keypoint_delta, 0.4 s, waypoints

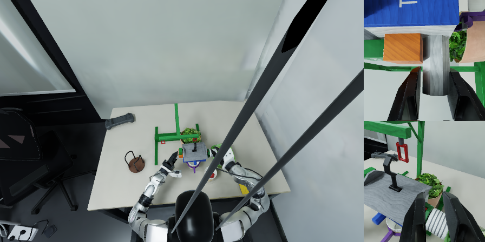R 150 723 392, -50 20 84, 85 -8 52, 18. L -36 831 424, 54 -5 84, 0 100 6, 24. Camera 1023, -1 78 62, 100 1 0

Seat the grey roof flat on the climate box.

R500500500496501498504500502 L500497511503478497503527501
